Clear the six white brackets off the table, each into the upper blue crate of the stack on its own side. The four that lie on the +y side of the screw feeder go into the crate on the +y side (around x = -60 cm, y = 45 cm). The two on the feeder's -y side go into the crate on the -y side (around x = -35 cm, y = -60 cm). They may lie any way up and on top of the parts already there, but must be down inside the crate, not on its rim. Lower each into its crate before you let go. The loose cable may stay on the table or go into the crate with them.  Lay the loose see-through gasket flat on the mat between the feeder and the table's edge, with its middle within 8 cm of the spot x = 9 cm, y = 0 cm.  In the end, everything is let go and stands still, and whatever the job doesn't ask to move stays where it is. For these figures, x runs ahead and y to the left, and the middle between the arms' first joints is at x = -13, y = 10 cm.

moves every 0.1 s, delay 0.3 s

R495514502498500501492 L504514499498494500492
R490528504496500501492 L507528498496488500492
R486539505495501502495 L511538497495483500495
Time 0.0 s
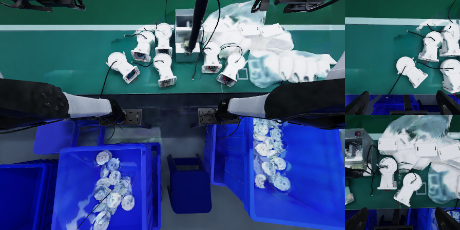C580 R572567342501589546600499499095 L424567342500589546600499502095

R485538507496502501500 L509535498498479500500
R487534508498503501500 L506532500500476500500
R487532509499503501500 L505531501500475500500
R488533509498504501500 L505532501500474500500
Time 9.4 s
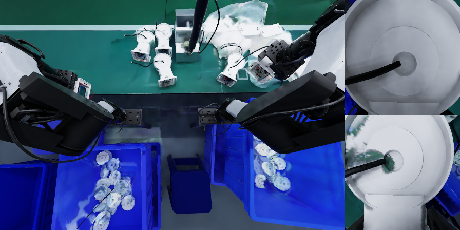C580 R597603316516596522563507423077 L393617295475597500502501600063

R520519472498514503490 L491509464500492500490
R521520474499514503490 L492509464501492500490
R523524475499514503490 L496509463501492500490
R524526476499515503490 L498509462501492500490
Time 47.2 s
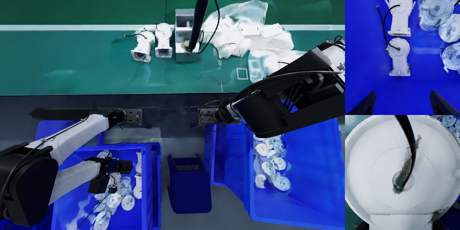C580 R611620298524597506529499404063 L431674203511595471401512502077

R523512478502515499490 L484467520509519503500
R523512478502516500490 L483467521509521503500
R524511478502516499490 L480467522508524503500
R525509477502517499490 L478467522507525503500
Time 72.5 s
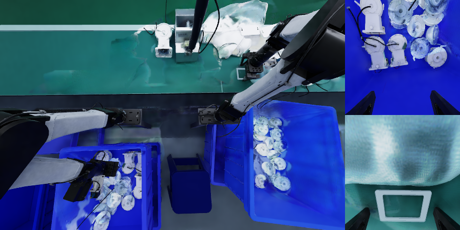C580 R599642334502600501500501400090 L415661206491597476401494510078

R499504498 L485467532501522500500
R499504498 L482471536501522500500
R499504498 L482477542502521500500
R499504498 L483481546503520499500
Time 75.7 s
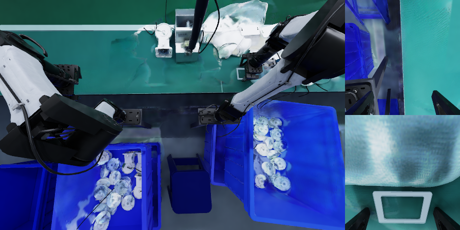C580 R599643334500600500500500400090 L402613302479597513505488599083

R499504498 L527483524501510503500
R499504498 L528485524502510503500
R499504498 L527487524503510503500
R499504498 L527488525503510503500
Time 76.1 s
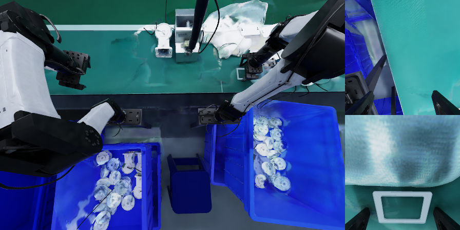C580 R599643334500600500500500400090 L412609312482597517522487597083

R499505498 L527488528504510504500
R499504498 L528489529505511503500
R499504498 L528488532506511503500
R499505498 L528487534507512503500
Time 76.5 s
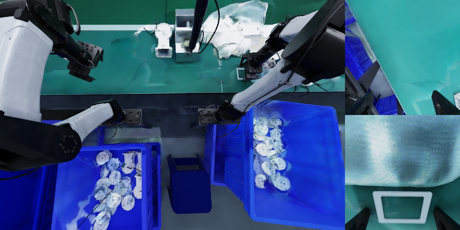C580 R599643334500600500500500400090 L423608319485597518538489592083

R499504498 L528487536507512502500
R499504498 L529487536508513502500
R499504498 L530487536508513501500
R499504498 L532487536508514501500
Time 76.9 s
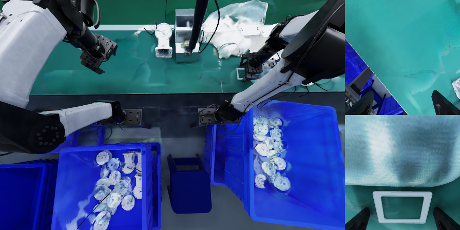C580 R599643334500600500500500400090 L434608327488597520552489585083

R499504498 L533487536507515500500
R499504498 L534487537507516500500
R499504498 L535487536507517500500
R499505498 L537487536507518499500
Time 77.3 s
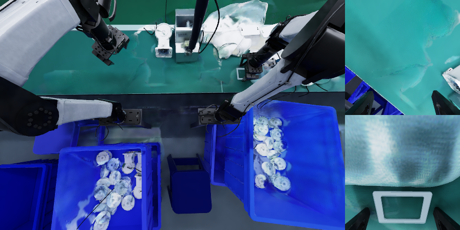C580 R599643334500600500500500400090 L444609337491597523564488576083

R499504498 L538487535506518499500
R499504498 L538487535506518498500
R499505498 L539487534506519498500
R499505498 L539488534506520498500
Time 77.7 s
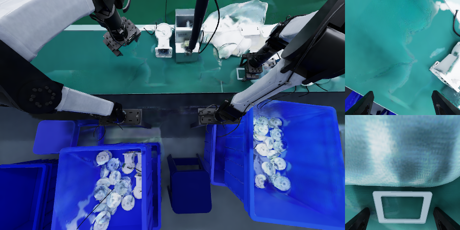C580 R599643334500600500500500400090 L454609346495597525575487565083

R499504498 L539488533505520498500
R499504498 L540488533505520498500
R499504498 L541488533505520498500
R499504498 L541488531505520498500
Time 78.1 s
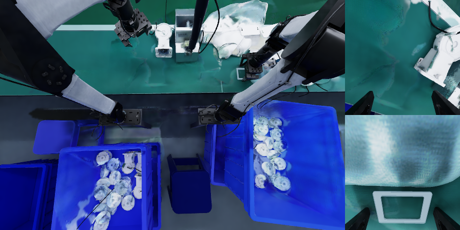C580 R599643334500600500500500400090 L465609356501596526584485552083

R499504498 L540489531504520498500
R499504498 L539491529504521499500
R499504498 L528492518503516500500
R499504498 L524499512502516500500
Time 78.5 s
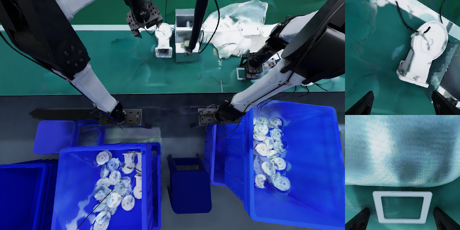C580 R599643334500600501500501400090 L476609367507596527592483536083

R499504498 L520503509502516500500
R499504498 L521505513502517500500
R499504498 L518501510503513499500
R499504498 L515499509504512499500
